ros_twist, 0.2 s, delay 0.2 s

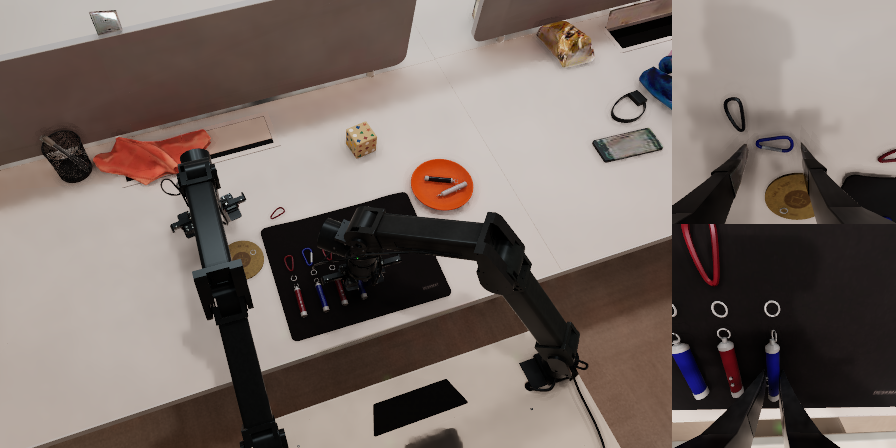R 295 17 21, 3 -1 -100, -4 -100 1, 12. L 542 287 26, 16 3 -99, 15 -99 -1, 58. Camera -238 265 1246, 49 -17 -86, -33 -94 0

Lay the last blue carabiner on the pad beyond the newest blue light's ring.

right_twist: {linear: {x: 0.000, y: 0.000, z: 0.000}, angular: {x: 0.00, y: 0.00, z: 0.00}}
right_gripper: {position: 0.000}
left_twist: {linear: {x: -0.001, y: 0.005, z: -0.019}, angular: {x: 0.00, y: -0.02, z: -0.01}}
left_gripper: {position: 0.059}
